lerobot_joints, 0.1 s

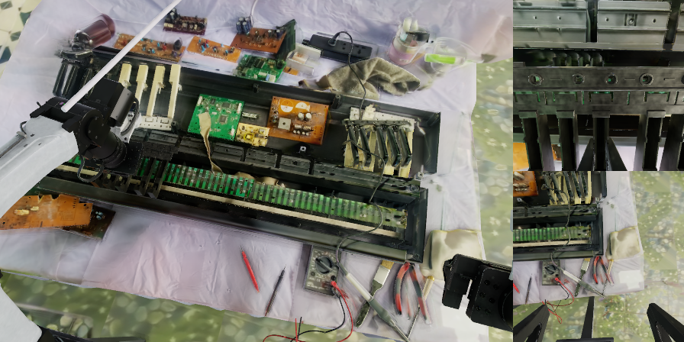R joints -14 76 97 -83 -5 -11, 275 -359 320, 48 -2 -88, -2 -100 1, 95. L joints -6 110 88 -61 -2 -10, 389 270 103, 13 2 -99, 5 -100 -1, 12. Camera 136 -75 828, 39 10 -92, 24 -97 0
{"right_j1.pos": -13.6, "right_j2.pos": 76.1, "right_j3.pos": 96.9, "right_j4.pos": -82.7, "right_j5.pos": -5.3, "right_j6.pos": -11.3, "right_grip.pos": 100, "left_j1.pos": -6.5, "left_j2.pos": 110.1, "left_j3.pos": 87.9, "left_j4.pos": -60.7, "left_j5.pos": -1.6, "left_j6.pos": -9.5, "left_grip.pos": 12}

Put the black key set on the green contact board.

{"right_j1.pos": -13.6, "right_j2.pos": 76.1, "right_j3.pos": 96.9, "right_j4.pos": -82.7, "right_j5.pos": -5.3, "right_j6.pos": -11.3, "right_grip.pos": 100, "left_j1.pos": -5.1, "left_j2.pos": 113.1, "left_j3.pos": 87.6, "left_j4.pos": -56.1, "left_j5.pos": -1.1, "left_j6.pos": -6.8, "left_grip.pos": 0}
